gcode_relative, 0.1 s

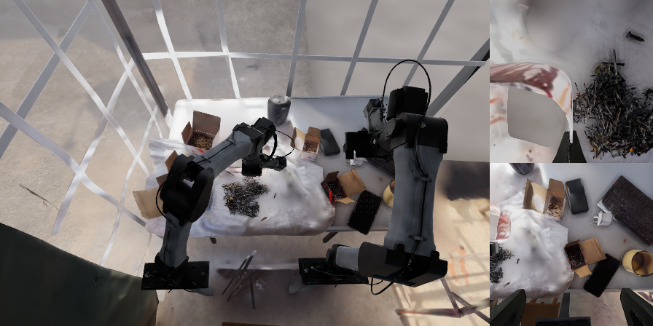R 272 -302 305, 43 -2 -90, -4 -100 0, 92. L 337 -9 76, 9 -7 -99, -99 9 -10, 3. Camera -105 26 906, 50 -1 -87, -3 -100 -1

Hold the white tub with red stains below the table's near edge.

T2 G91 G1 X-14.7 Y-1.1 Z0.2 A0.2 B0.3 C1.4 S0.0
